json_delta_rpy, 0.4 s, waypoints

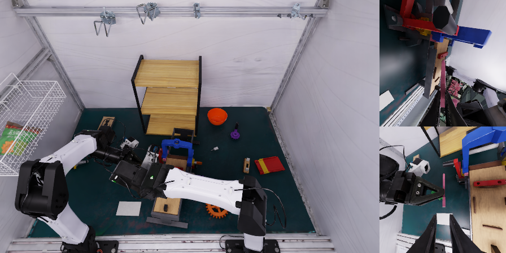R 212 101 213, 62 28 -73, -9 -90 -42, 24. L 273 124 169, -11 -90 -41, 13 -42 90, 9. Camera -139 -67 873, 66 0 -75, -1 -100 0

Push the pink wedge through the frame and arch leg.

{"right": {"position": {"x": 6.3, "y": -3.5, "z": -1.1}, "rotation": {"roll": -0.5, "pitch": -0.3, "yaw": -1.0}}, "left": {"position": {"x": 2.5, "y": 0.4, "z": 0.4}, "rotation": {"roll": 0.3, "pitch": -0.3, "yaw": 0.1}, "grip": 0.00}}
